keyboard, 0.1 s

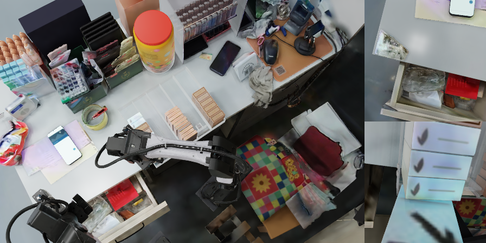R -91 1283 248, 14 98 13, 71 -19 68, 55. L -334 1144 48, -32 88 34, 71 -1 71, 92. Camera 1442, 1 96 27, 100 -1 0

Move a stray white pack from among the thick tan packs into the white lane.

R> x40
